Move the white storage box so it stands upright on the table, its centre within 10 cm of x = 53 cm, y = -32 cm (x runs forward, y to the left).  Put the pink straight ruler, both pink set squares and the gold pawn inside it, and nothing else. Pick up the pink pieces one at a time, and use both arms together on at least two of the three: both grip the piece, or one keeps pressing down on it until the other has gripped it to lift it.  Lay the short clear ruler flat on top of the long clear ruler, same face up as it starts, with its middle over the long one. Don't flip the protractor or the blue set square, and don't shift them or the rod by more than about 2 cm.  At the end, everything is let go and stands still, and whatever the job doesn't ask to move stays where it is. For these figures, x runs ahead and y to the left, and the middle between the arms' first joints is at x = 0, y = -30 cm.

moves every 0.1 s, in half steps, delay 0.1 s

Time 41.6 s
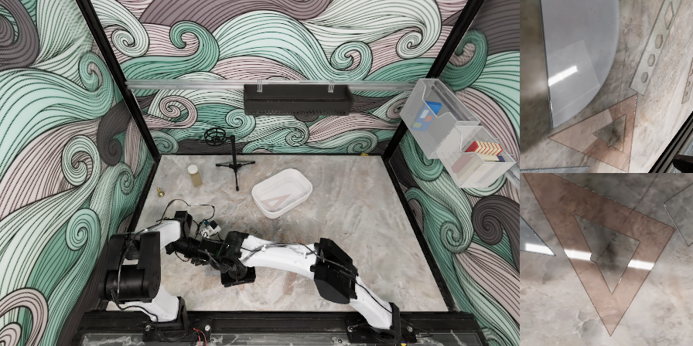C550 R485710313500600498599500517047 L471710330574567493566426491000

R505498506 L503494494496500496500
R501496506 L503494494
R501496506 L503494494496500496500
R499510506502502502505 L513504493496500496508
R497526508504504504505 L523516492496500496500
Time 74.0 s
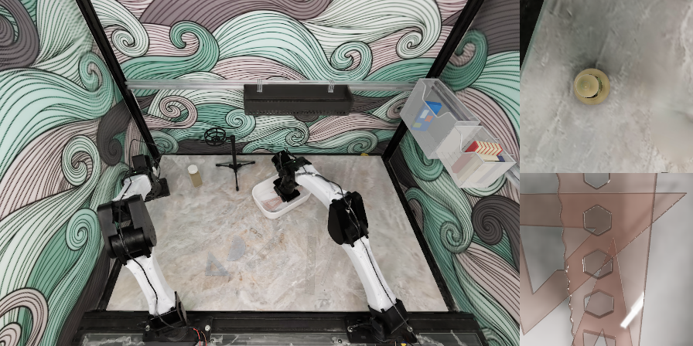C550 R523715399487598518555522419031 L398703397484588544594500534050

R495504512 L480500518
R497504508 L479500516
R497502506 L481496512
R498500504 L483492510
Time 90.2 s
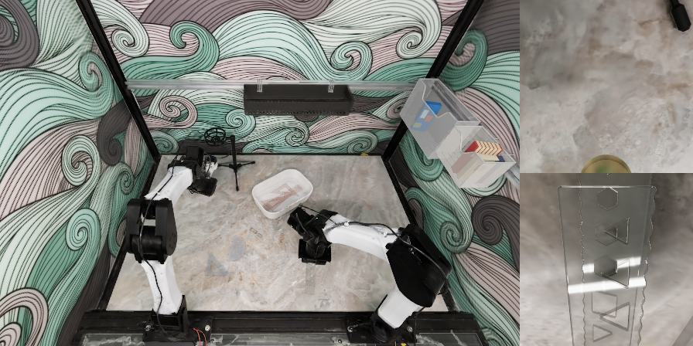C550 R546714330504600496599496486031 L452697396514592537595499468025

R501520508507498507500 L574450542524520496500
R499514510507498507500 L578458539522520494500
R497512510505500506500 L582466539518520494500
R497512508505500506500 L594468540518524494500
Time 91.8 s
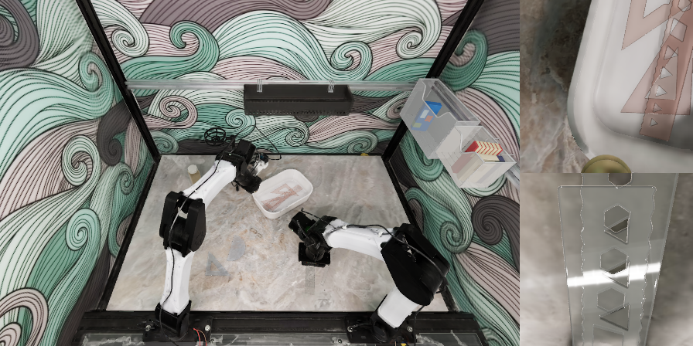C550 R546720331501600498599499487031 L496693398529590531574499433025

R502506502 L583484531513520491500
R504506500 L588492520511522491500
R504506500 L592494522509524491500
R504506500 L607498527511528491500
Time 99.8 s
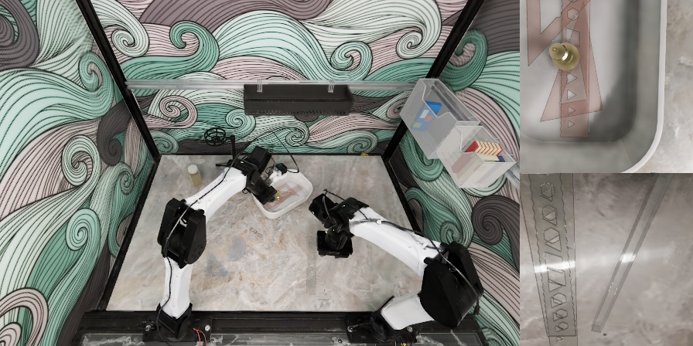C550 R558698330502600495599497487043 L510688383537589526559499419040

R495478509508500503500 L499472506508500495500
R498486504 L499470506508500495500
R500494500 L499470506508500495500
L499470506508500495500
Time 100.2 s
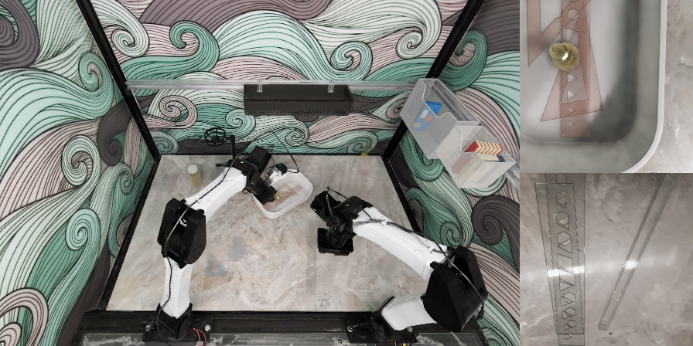C550 R557695332500600499599500487043 L510688383537589526559499419040

L499470506508500495500
L499470506508500495500
L499472506508500495500
L501478506506500495500
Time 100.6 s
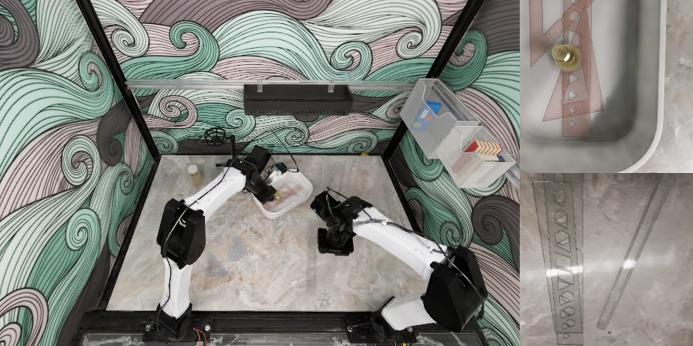C550 R557695331500600498599500487043 L510686383538589527559499419040

L503488506
L504496504
L504498504
L504498504
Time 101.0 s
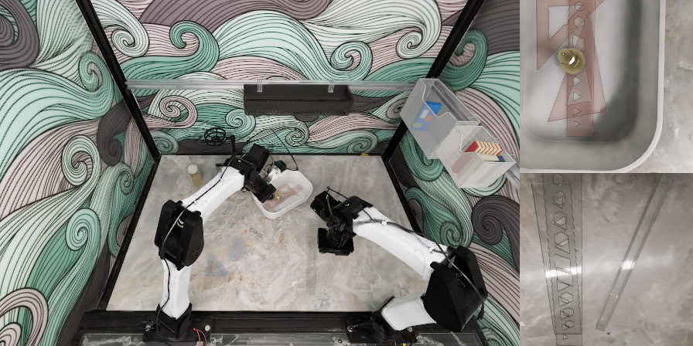C550 R557695332500600499599500487043 L509684383538588528559500419040

L502498504
L504498504
L502498504
L502498504
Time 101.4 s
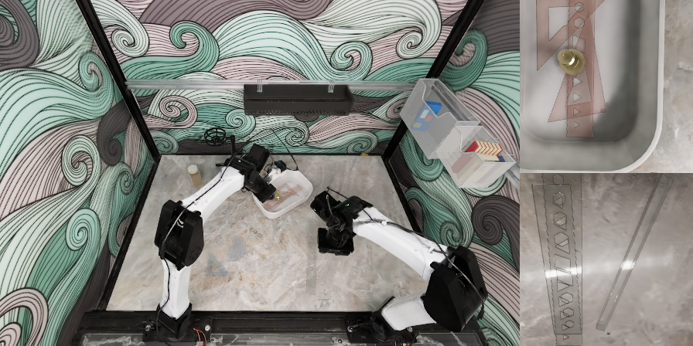C550 R557695332500600499599500487043 L509684383539588528559500419040

L502498504
L502498504
L502498504
L502498504
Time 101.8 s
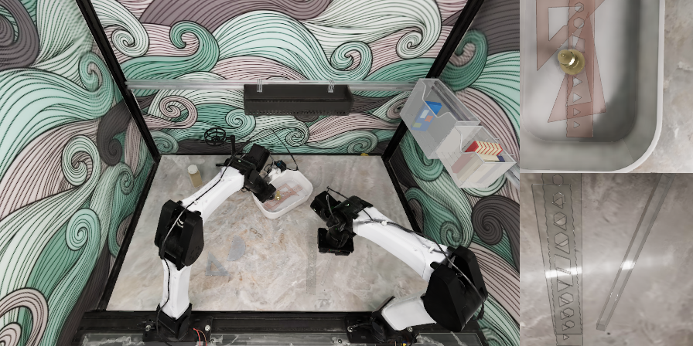C550 R557695332500600499599500487043 L509684383539588528559500419040

L502498504
L502498504
hold
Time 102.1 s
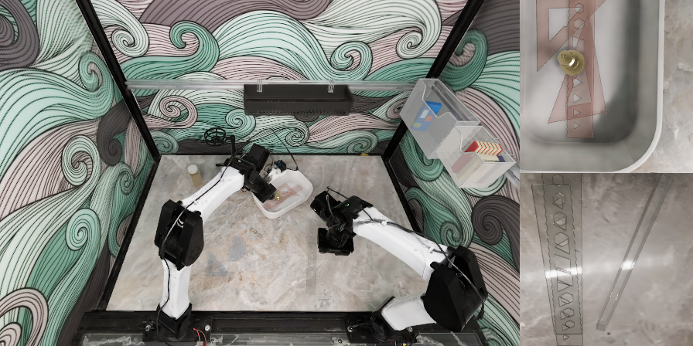C550 R557695332500600499599500487043 L509684383539588528559500419040

done
